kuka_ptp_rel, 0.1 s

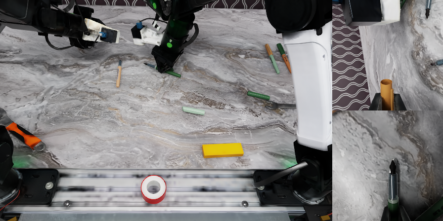R joints 36 124 91 -42 -7 -26, 360 -10 14, 12 25 -96, 89 -45 0, 10. L joints -9 100 50 12 31 97, 420 152 90, 59 -60 -54, -54 20 -81, 14. Camera -195 -3 489, 64 -3 -77, -1 -100 3

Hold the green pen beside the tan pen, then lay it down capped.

R: PTP_REL {A1 -0.01, A2 -2.24, A3 1.12, A4 -3.93, A5 -0.03, A6 -0.05}
R: GRIP(0.0)
L: GRIP(0.0)
